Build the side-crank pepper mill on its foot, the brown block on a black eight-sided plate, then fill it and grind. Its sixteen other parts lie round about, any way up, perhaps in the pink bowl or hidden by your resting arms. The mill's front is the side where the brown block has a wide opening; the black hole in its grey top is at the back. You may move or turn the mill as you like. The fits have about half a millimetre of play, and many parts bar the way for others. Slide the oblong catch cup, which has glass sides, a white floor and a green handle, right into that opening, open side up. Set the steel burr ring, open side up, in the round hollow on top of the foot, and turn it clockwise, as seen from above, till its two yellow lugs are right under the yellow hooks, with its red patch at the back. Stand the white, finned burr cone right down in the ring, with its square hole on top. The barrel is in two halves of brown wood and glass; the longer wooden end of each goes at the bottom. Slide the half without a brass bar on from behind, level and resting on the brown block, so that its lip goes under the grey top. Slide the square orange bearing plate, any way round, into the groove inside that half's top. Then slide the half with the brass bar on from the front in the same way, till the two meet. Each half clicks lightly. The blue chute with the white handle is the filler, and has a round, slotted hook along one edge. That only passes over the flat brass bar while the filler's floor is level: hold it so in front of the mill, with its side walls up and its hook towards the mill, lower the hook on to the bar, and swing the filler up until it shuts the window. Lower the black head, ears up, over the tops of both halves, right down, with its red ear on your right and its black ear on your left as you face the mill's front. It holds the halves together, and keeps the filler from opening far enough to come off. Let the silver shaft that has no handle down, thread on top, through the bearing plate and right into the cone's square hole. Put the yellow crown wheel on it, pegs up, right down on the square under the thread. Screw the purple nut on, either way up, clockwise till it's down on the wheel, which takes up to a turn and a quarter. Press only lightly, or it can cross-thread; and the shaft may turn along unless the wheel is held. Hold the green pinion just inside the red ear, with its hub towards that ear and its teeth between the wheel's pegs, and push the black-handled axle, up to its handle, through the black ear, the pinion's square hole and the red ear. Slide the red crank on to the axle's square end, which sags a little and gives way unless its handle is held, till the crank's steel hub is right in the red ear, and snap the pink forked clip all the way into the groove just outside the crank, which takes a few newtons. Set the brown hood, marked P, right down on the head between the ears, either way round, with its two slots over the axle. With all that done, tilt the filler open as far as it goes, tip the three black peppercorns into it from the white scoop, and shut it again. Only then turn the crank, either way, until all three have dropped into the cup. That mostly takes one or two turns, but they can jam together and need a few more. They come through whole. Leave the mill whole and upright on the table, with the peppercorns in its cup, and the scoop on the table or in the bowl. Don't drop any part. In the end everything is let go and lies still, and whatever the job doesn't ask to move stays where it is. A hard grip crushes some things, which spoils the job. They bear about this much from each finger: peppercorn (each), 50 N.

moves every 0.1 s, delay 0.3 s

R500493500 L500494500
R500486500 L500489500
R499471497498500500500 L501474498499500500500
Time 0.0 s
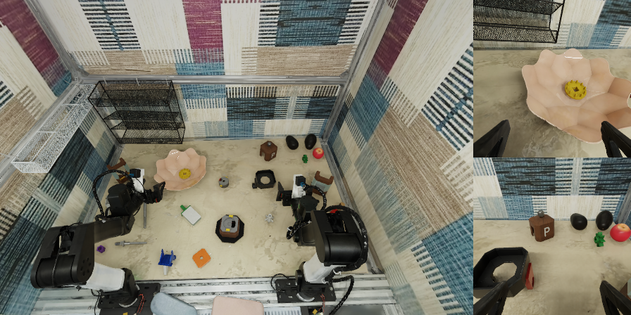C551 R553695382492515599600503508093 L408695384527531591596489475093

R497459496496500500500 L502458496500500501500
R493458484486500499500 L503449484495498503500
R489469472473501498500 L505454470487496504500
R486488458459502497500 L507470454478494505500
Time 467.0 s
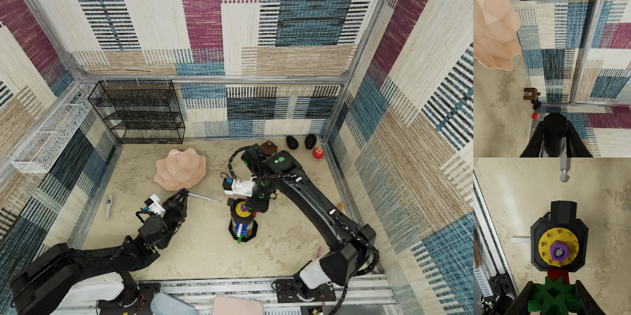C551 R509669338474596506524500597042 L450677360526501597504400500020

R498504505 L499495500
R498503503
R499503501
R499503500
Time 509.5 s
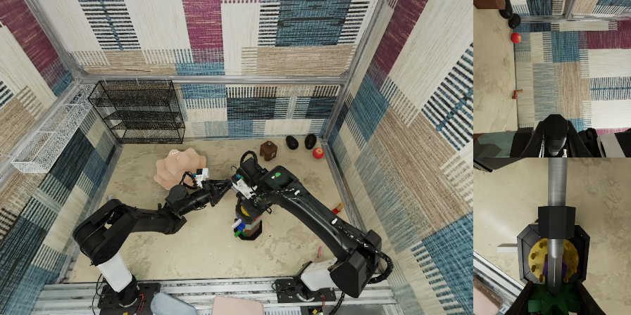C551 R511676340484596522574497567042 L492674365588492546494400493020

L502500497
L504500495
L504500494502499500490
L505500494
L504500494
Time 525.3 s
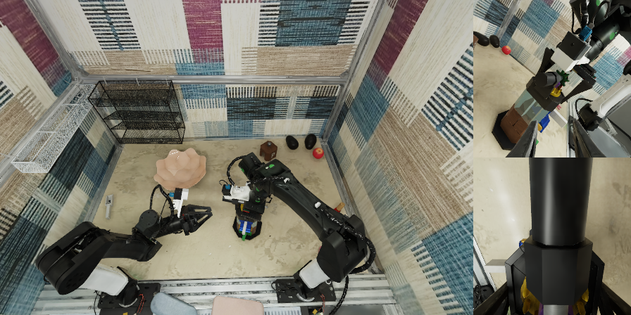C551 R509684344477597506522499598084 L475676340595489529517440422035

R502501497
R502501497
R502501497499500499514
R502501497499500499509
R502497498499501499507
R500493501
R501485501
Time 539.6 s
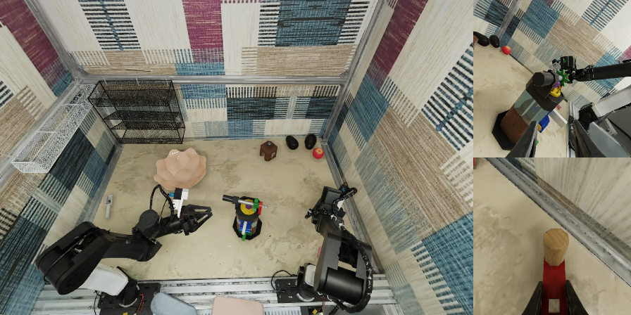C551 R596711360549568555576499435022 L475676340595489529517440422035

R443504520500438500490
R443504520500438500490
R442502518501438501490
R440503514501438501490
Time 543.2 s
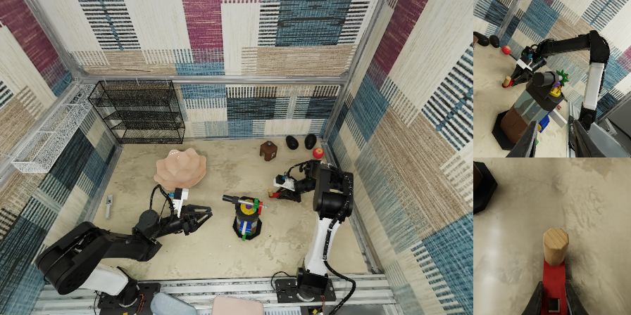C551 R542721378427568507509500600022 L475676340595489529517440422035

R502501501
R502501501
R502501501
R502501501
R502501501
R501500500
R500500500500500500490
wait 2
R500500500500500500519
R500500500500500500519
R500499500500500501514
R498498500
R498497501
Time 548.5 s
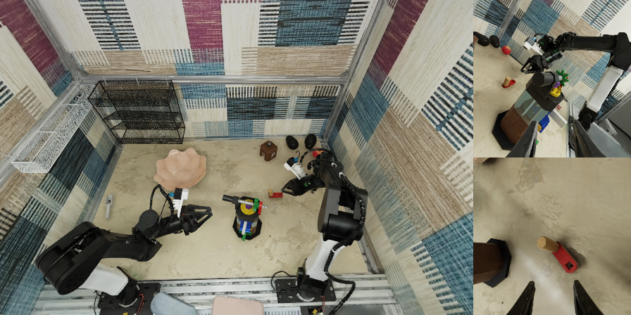C551 R547703376438574524573544553039 L475676340595489529517440422035

R501506510472552502500
R501506510471553501500
R501505510472553501500
R502502511473552500500
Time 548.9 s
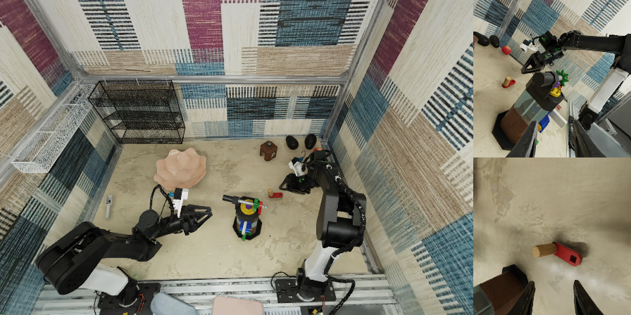C551 R546703377450582526584554494039 L475676340595489529517440422035

R502501511473551500500
R502504509472551501500
R502510506471550501500
R501513502470549501500
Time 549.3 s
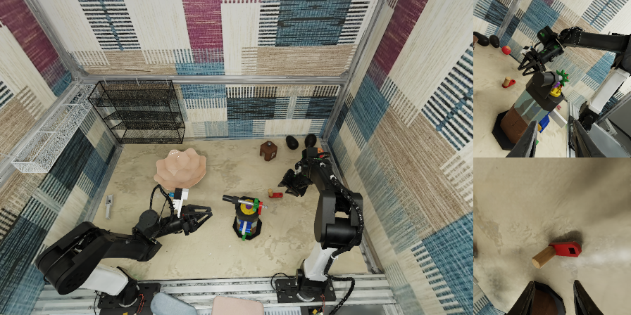C551 R545702378461589524568546443039 L475676340595489529517440422035

R501513501472545500500
R500511502474542500500
R500511501477537500500
R499512501479533499500
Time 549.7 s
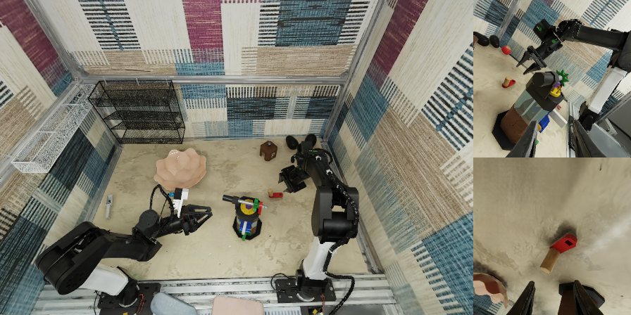C551 R545702379466593516538529412039 L475676340595489529517440422035

R498518500484525499500
R496522501488518498500
R496524502492511498500
R497525503494507497500
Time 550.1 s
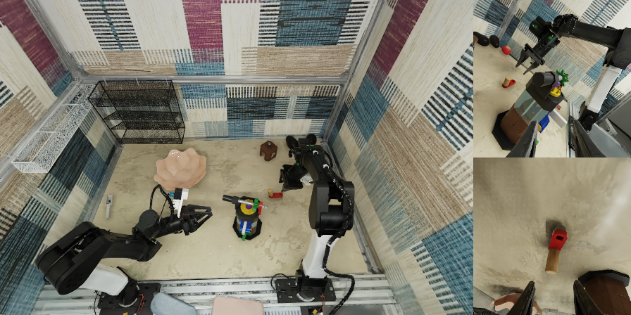C551 R544703379468595507502508400039 L475676340595489529517440422035

R498523503496504497500
R500520503498503497500
R500517504499502497500
R501515505499501497500
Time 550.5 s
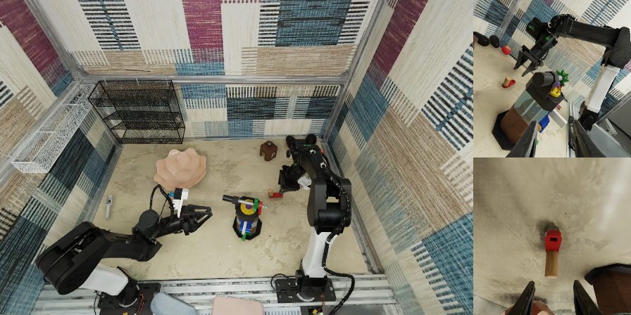C551 R543705379468595504494502400039 L475676340595489529517440422035

R501514505499501497500
R501514505499500497500
R500512504
R500508503
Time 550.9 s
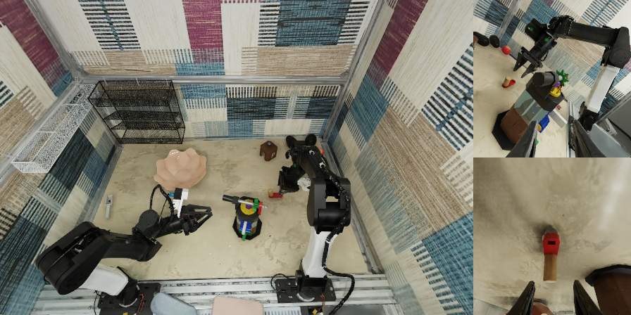C551 R543707379469595503492501400039 L475676340595489529517440422035

R501504501
R501501500
hold
hold
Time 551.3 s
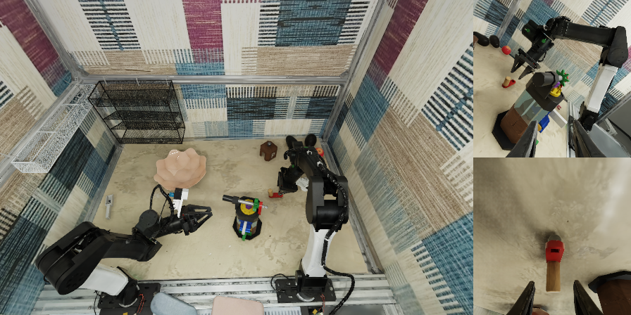C551 R543709380471596503493501400039 L475676340595489529517440422035

hold
R498504499
R497508499
R493516499
R490521500500501500500
R490523502
R491522505
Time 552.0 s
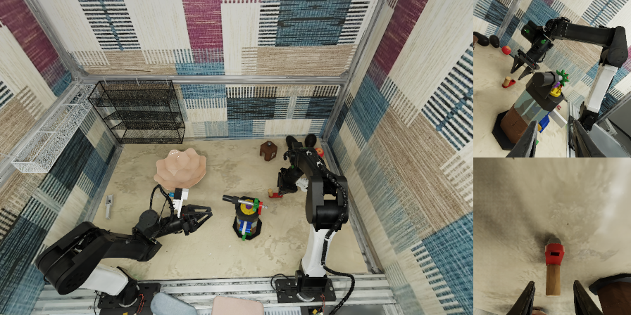C551 R542712379471596502492500400039 L475676340595489529517440422035

R494516507503501500500
R496511507503501500500
R497505506503501500500
R498501505
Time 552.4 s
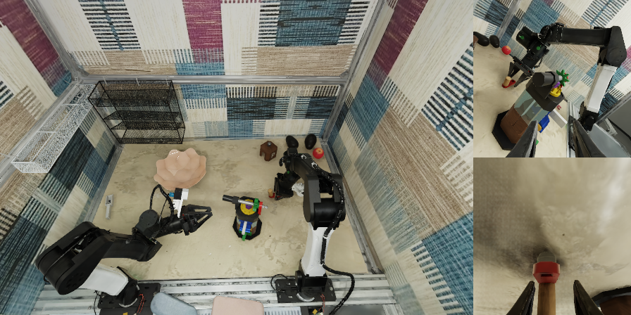C551 R540719378471596500492498400039 L475676340595489529517440422035

R499500503
R499499502
hold
hold
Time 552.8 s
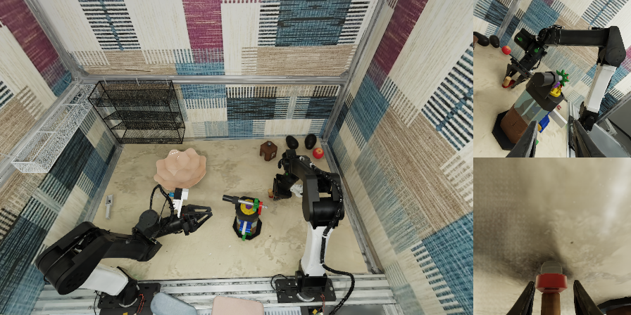C551 R539721379471596502491500400039 L475676340595489529517440422035

hold
R500500501500499500471
R500500501500499500471
R500497501500500500485
R500494501500500500491
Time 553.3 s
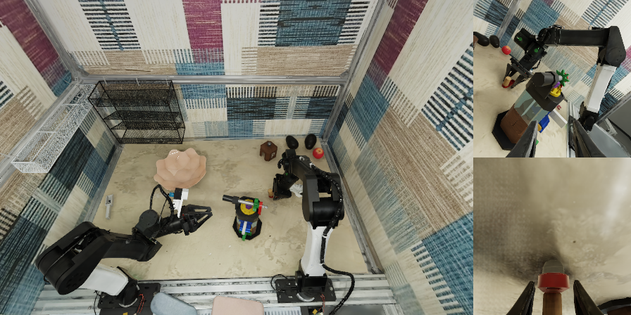C551 R539721379471596503491500400033 L475676340595489529517440422035

R502484501500500500490
R503475501501500500490
R503470501
R502469500
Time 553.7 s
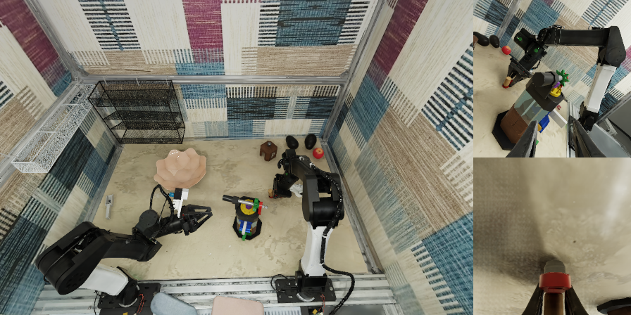C551 R539721379471596503491500400021 L475676340595489529517440422035

R502473499
R502478500
R502482500
R502484501
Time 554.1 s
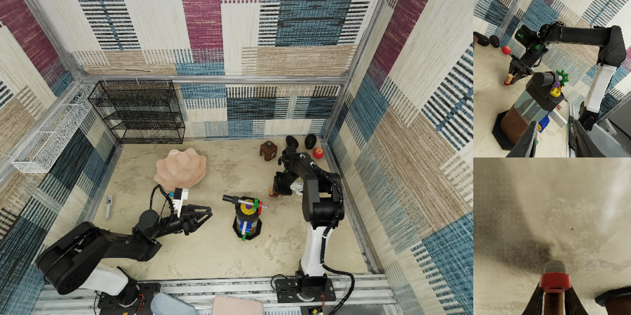C551 R539717379471596501491499400021 L475676340595489529517440422035

R502484502
R502484503
R502486503
R502490502
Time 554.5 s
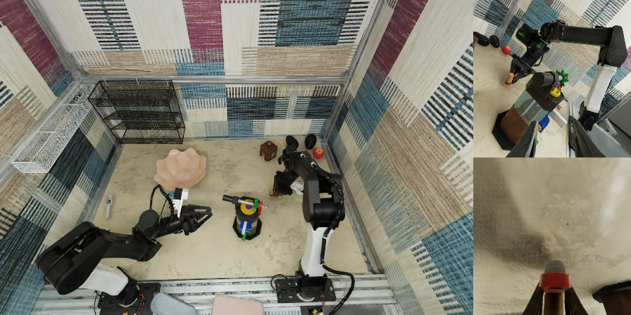C551 R539716379471596501491498400021 L475676340595489529517440422035

R501496500
hold
hold
hold
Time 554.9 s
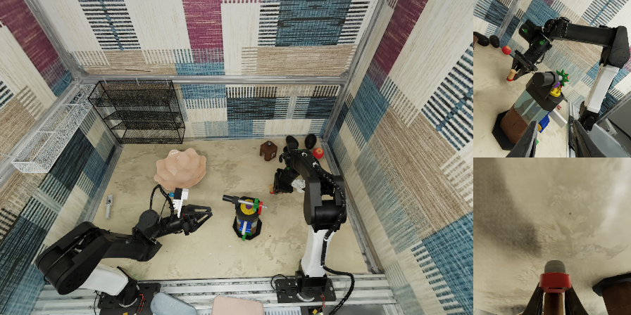C551 R539712380471596504491501400021 L475676340595489529517440422035

hold
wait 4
R501499498502495502490 L500499502504502501483
R502496495504490503490 L499499505508503502483
R505490488510477505490 L499497512518507505473
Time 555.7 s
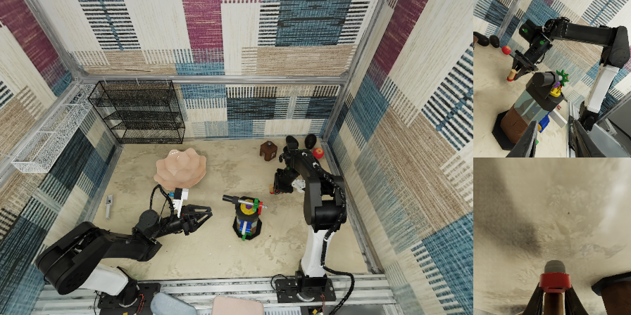C551 R539711379471596503491501400021 L475676340595489529517440422035

R506485481515467508490 L500496517527510508482
R505481476520458509490 L501494518533513510495
R502479476524454510490 L501496514536516512500
R499481474527451510490 L502501510532516512500
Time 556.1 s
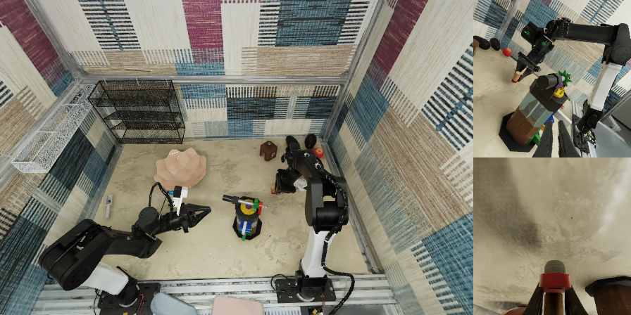C551 R541710378469595505503506400021 L474676344596489526517447417003

R497482474529450509490 L501506508528515512500
R496483474531451508490 L503510505521513510500
R495482475533451508490 L504511503516511509500
R494483476536453507490 L510512501510508507500
